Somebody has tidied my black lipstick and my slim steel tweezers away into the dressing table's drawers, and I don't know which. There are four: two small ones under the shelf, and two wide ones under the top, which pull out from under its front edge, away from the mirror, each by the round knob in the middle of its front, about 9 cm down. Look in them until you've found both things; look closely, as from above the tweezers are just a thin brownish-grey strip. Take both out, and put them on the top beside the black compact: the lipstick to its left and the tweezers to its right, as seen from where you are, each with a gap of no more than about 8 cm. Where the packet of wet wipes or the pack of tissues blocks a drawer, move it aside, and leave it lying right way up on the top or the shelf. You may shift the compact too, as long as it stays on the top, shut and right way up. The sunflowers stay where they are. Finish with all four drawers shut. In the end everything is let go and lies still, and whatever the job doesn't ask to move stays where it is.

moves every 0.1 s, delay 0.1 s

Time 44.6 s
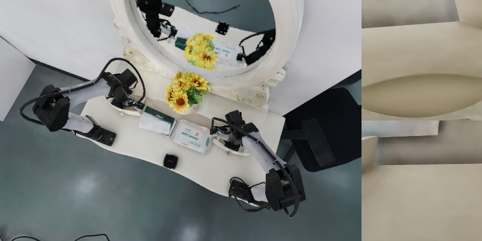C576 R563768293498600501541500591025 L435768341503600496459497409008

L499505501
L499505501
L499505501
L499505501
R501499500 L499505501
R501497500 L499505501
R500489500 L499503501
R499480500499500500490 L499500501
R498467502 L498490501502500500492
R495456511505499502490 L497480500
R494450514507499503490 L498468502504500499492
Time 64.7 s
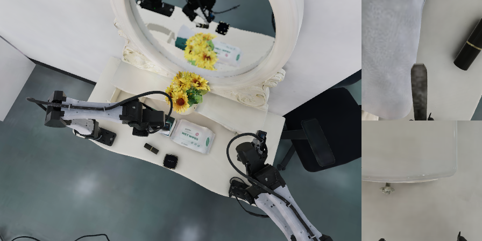C576 R578737284519581556595498470053 L464743303500600501491501400008

R498487498494492503500 L528501482503486498492
R499487498495494502500 L534502476503486498492
R499491500496496501500 L525503484503488499492
R499495500497497501500 L525503484503488498492
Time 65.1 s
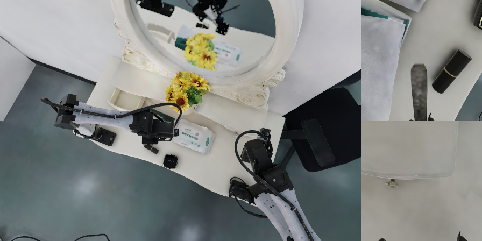C576 R578731283513584553597500476053 L474744294500600501502501400008

L528502482503487498492
L533504477503487498492
L524504485503489499492
L523506486503488500492
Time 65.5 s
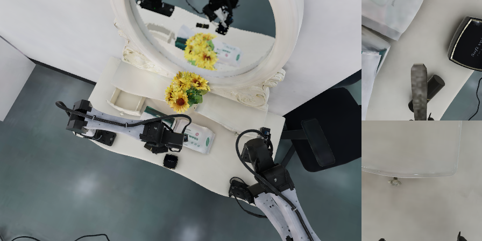C576 R578731283512585552597501477053 L484746286501600501511501401008

L527505483503486499492
L533508477503486499492
L524508484503488499492
L523511486503487499492
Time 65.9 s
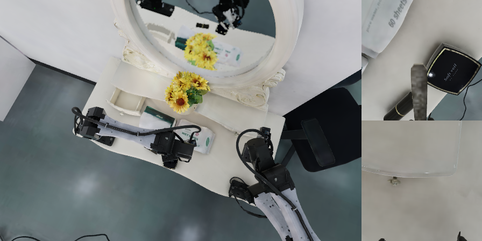C576 R578731283512585551597500477053 L491747279501600501521501402008

L527511484503485499492
L532514479503484499492
L523514486503487500492
L521518488502485499492
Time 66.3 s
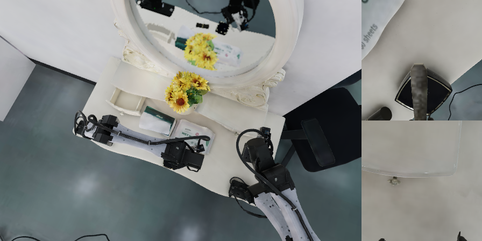C576 R578731283512585551597500477053 L501751270501600501534501406008

L524520488502483499492
L526524486502481499492
L521534488501480500492
L517540492501479500492
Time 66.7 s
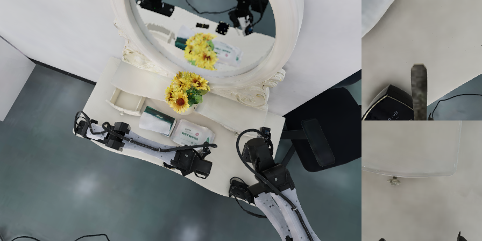C576 R578731283512585551597500477053 L508758265501600501548501412008

L513529497501483499492
L509525500501488499492
L506522501501491499492
L502524502501494500492
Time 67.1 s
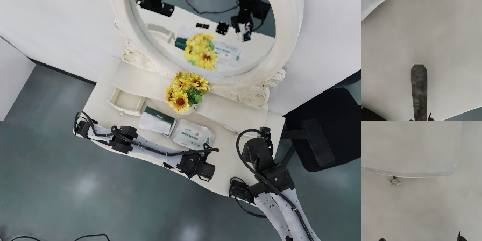C576 R578731283512585551597500477053 L512765264503600500559499419008

L496530505503496503492
L494528506503498504492
L494524506503498503492
L495519506503499503492
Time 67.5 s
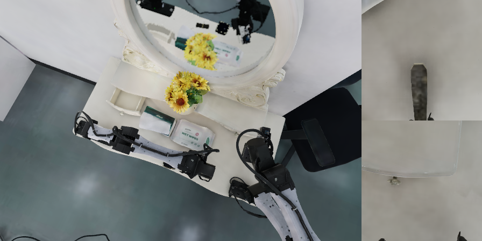C576 R578731283512585551597500477053 L513769263504600500561497421008

L495515506503499503492
L496513505503499502521
L496513505503499502521
L495513506503499502515
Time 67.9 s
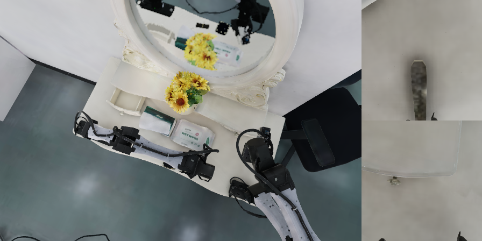C576 R578731283512585551597500477053 L513771263504600500562497421020

L496510505503499502500
L498507504
L500504504
L500502503
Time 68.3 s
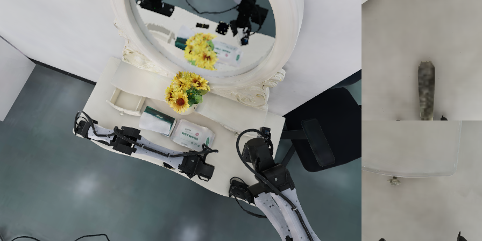C576 R578731283512585551597500477053 L512773264502600500562499422027

L500502503
L500499503
L500495503
L499480503
L500466503
L506466500500500497500
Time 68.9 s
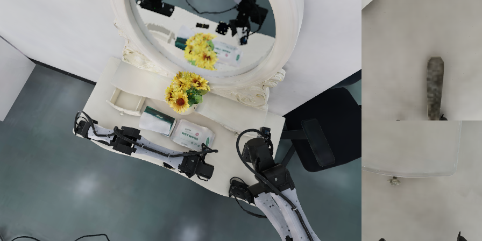C576 R578731283512585551597500477053 L509770265498600503562504422027

L507465499499500495500
L502466501499500496500
L500464501499500496500
L503461500498500494500
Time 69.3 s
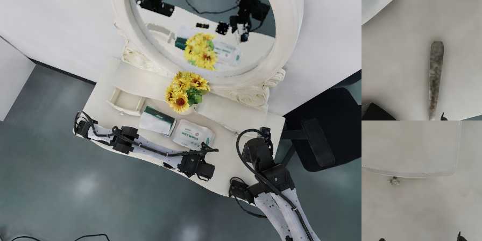C576 R578731283512585551597500477053 L508765266496600504562506422027

L505460499498500493500
L506461499498500492500
L506461499497500492500
L504461499497500492500
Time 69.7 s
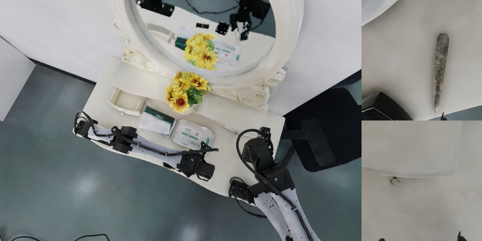C576 R578731283512585551597500477053 L507763266495600504562507422027

L504459499497500492500
L504458499497501491500
L504458499497500491500
L504461499497500491500
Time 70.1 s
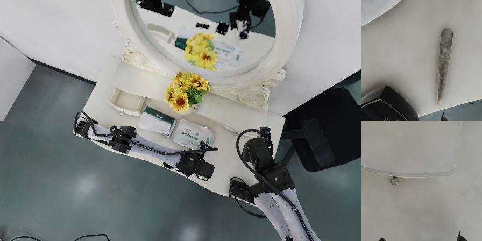C576 R578731283512585551597500477053 L506760266495600504562506422027

L504465499497500492500
L504468499497501493500
L504470499498501493500
L504471499498500493500
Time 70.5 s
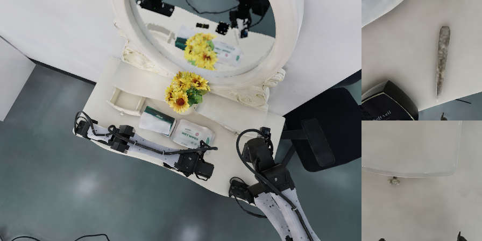C576 R578731283512585551597500477053 L506759266496600504562506422027

L505471499497500493500
L505473499498501493500
L504480499498500495500
L502492500
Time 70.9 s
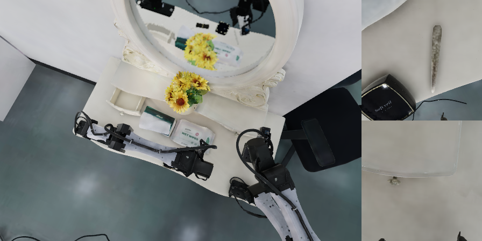C576 R578731283512585551597500477053 L508751266502600502563500422027

hold
L499505501
L499505501
L499505501
L499505501
L499505500
L499505500
L499504500
L499504500
L499504500
L500504500
L500504500
L492505502501500501500
L483506504503499502500
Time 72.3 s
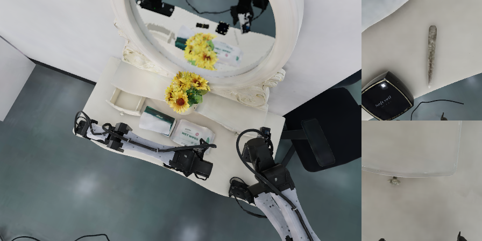C576 R578731283512585551597500477053 L507751266502600502563500422027

L470505509505498502526
L464493510505497498526
L462485510505497495512
L462484513506496495500
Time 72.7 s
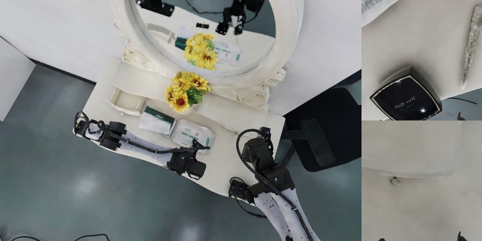C576 R578731283512585551597500477053 L495757269495600508563509423053

L462490516507496496500
L461495518507495497500
L472495514506496497500
L473494515506496496500
